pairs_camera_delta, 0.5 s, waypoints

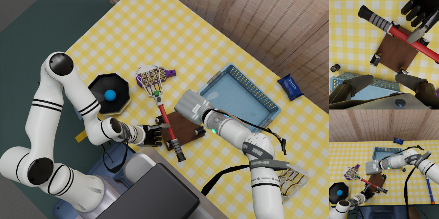R 83 26 866, 5 40 91, -78 -55 29, 33, tips -10 73 129, -9 129 136, -15 89 80, -33 88 75, -52 93 72. L 17 65 970, 95 -29 14, -7 25 97, 20, tips -7 79 128, -5 124 136, 5 90 80, 22 91 75, 41 97 72. Camera 1110, 0 -23 -97

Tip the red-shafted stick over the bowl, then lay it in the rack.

R: position x=+0 y=-1 z=+0 rotation rx=+0.1 ry=+0.2 rz=+0.0 grip=+4 thumb thumb_x=+0 thumb_y=+1 thumb_z=+0 index index_x=+0 index_y=-2 index_z=+0 | L: position x=+7 y=+20 z=+18 rotation rx=+1.8 ry=+1.6 rz=-1.9 grip=-20 thumb thumb_x=+0 thumb_y=+0 thumb_z=+0 index index_x=+0 index_y=-1 index_z=+0
